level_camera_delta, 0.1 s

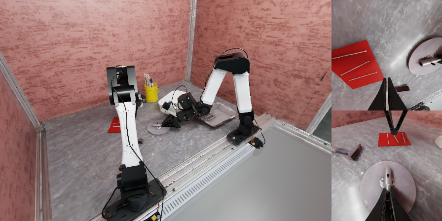R -10 537 675, -85 53 1, 2 1 100, 11. L -175 494 697, 10 99 -2, 96 -10 -25, 6. Camera 561, 0 55 84, 100 0 0

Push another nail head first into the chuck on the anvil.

R500500500500500500489 L484516509493447516501
